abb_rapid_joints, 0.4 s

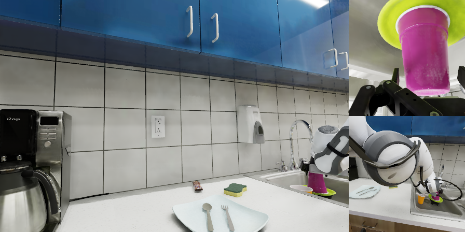R joints -55 66 14 -66 -48 171 33, 658 -613 157, 48 -47 -74, 71 71 1, 84. Camera 14 457 417, 93 -35 8, -35 -94 -2
MoveAbsJ [-55.1,65.8,14.0,-65.9,-47.8,171.4,32.5], vmax, fine, tool0;
g_MoveTo 84.0;

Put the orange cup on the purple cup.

MoveAbsJ [-54.7,62.6,12.3,-70.1,-48.6,172.8,34.7], vmax, fine, tool0;
g_MoveTo 84.1;
